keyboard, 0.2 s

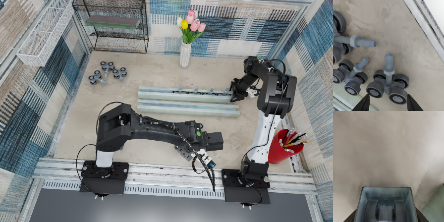R 369 850 599, -26 97 0, -5 -1 -100, 55. L 114 790 284, 8 96 28, -68 26 -69, 43. Camera 877, 1 86 51, 100 -2 0

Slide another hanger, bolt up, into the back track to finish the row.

R> x10 L> d9 f23 x11
